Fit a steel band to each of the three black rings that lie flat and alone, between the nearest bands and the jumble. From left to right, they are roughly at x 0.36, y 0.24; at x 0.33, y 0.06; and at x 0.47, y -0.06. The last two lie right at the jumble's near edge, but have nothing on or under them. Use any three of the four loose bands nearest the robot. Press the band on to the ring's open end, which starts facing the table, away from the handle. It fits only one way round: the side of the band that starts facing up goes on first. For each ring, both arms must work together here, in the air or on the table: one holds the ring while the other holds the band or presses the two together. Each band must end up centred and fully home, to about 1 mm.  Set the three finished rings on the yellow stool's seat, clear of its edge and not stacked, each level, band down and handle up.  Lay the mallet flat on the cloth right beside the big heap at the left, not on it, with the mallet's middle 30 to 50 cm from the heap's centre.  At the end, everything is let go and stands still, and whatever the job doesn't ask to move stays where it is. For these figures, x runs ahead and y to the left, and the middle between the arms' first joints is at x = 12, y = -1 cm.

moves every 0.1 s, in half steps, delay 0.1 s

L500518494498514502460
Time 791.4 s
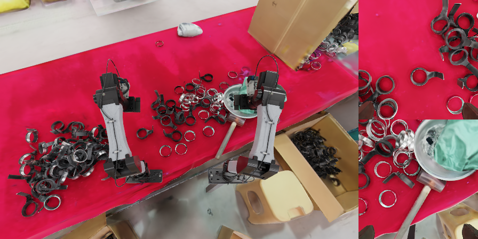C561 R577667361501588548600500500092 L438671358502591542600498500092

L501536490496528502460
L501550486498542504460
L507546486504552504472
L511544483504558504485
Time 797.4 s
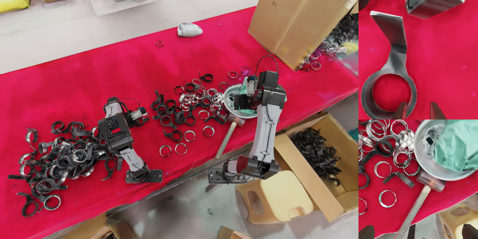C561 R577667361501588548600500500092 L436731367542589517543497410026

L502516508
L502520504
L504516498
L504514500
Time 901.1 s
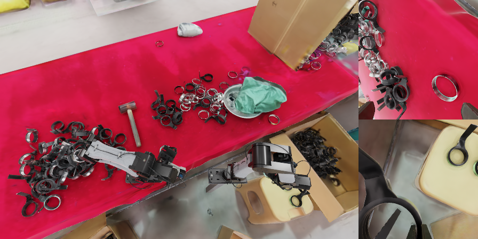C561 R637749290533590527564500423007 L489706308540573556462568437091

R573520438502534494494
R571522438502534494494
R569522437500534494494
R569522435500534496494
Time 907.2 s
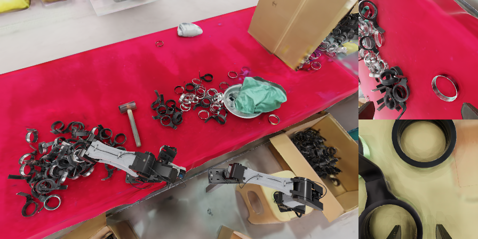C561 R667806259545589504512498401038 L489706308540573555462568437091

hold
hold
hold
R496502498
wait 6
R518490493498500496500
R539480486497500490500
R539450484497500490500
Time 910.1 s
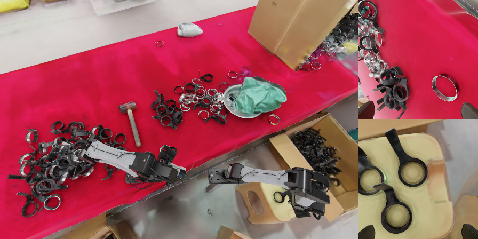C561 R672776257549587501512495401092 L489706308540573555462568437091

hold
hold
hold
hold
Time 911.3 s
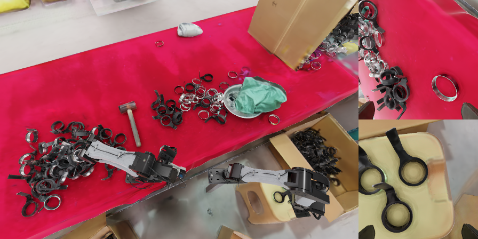C561 R672776257549587502512495401092 L489706308540573555462568437091

done
